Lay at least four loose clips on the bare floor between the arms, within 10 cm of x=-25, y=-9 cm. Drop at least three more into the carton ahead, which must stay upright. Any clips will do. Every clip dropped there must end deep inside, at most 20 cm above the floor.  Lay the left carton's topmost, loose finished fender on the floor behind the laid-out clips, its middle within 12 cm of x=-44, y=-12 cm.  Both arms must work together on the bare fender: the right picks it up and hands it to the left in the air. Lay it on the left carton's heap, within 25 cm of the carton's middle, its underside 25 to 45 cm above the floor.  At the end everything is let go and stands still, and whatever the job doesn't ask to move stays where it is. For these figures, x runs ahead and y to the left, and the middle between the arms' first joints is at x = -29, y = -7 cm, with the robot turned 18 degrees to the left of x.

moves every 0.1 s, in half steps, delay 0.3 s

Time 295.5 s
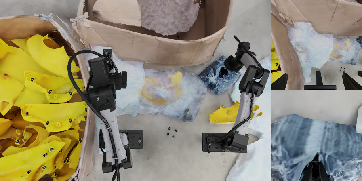C580 R647859350500600500572500431011 L472722305503588547600498497092

R502428502
R503456503
R502464500
R502462500
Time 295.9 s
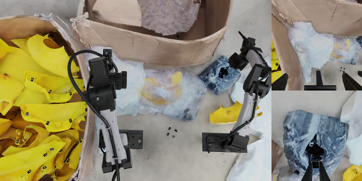C580 R647845350499600499572500431011 L472722305503588547600498497092

R503462503
R505462507
R505466513
R504480509
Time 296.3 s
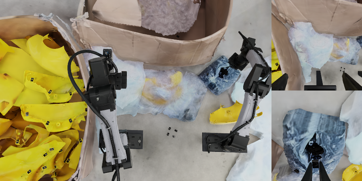C580 R646844348499600496573499431011 L472722305503588547600498497092

hold
R499506494
R499506496
R497506495
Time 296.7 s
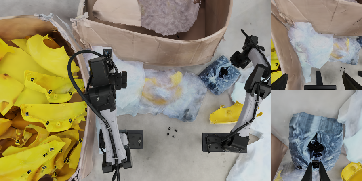C580 R647839350500600500572500431011 L472722305503588547600498497092

R497506497
R497506497
R498504500
R498504500
R498504500
R498504500
R498504500
R498504500
R498504500
R498504500
R498504500
R498504500
R493476496507494497500
R487448495513488497500
R479398493524476493500
R479348512539468490500
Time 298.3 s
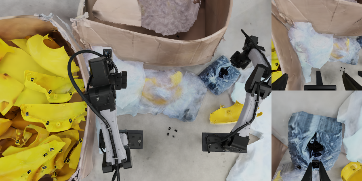C580 R647840349499600499572500431010 L472722305503588547600498497092

R476324517546464488500
R468328515544460487500
R460344503540458488500
R458356497537458490500
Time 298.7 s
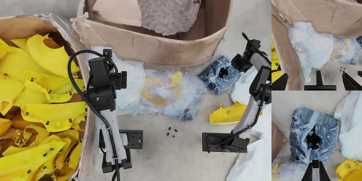C580 R646828345502599510578504438010 L472722305503588547600498497092

R455354498537458490500
R452348504539458490500
R446344511541458489500
R444344512541458489500
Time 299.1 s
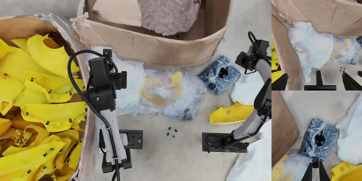C580 R641803345505595531589510455010 L472722305503588547600498497092

R441348516539460490500
R437352517537460492500
R432356520533462491500
R430348527535464491500
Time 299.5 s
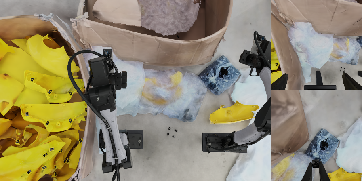C580 R635776347502584554597512478010 L472722305503588547600498497092

R427336543539466490500
R424332548541466491500
R413352558539468492500
R408374563534472493500
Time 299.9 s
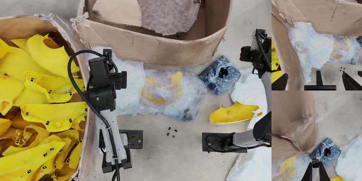C580 R625757349495576564599509496010 L472722305503588547600498497092

R411412566526478495500
R421452568517484498500
R431484569511488496500
R437496570509492496500
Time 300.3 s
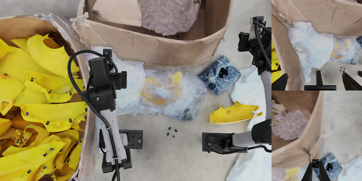C580 R611735359487563577599504513010 L472722305503588547600498497092

R439492572511494496500
R441490571511498496500
R460490552509500498500
R465492547508502500500
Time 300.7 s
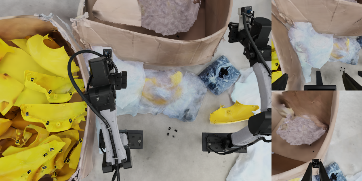C580 R600736369482561577598503521010 L472722305503588547600498497092

R469490546510502500500
R467490548510502500500
R467496540506502501500
R472494535506502501500
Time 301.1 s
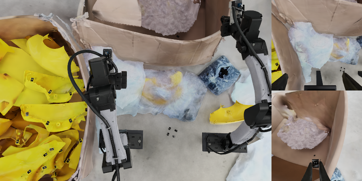C580 R595737375481560578597501523010 L472722305503588547600498497092

R477492530506504501500
R482492527506504501500
R482492525506502501500
R482492525
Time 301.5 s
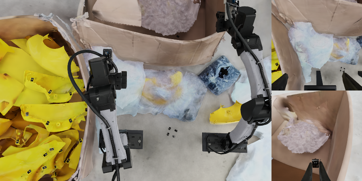C580 R590738381480558579597500524010 L472722305503588547600498497092

R482492525
R481494522
R484494517
R487496513
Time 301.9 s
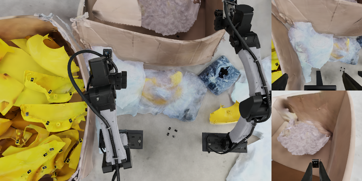C580 R588738383480558579597500524010 L472722305503588547600498497092

R492494510
R492494508
R492494508
R492494508
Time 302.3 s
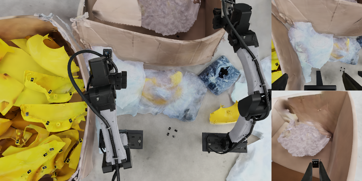C580 R587738384480557579597500525010 L472722305503588547600498497092

R492496506
R497498505
hold
hold
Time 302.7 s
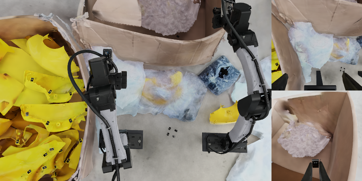C580 R587737385480557580597500524010 L472722305503588547600498497092

hold
hold
R500500500500500500535
R500500500500500500535
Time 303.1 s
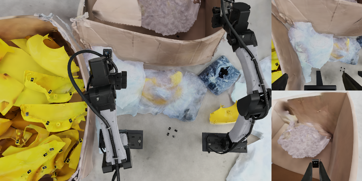C580 R586737385481556580597500523010 L472722305503588547600498497092

R500502500500500500518
hold
hold
hold
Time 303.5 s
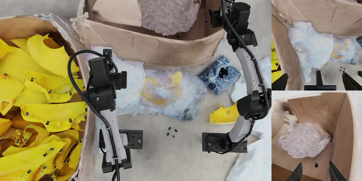C580 R586737386481556580597500523044 L472722305503588547600498497092

hold
hold
hold
hold
